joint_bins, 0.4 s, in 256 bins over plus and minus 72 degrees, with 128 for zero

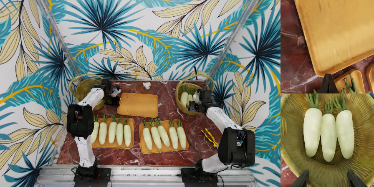R joints -5 88 59 -24 2 3, 401 -344 110, 58 -8 -81, -14 -99 0, 65. L joints -6 116 91 -53 23 8, 426 194 79, 16 -41 -90, -32 -88 35, 0. Camera -100 37 889, 62 0 -79, 0 -100 1

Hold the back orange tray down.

128 129 129 127 128 129 179 128 128 128 128 128 128 0
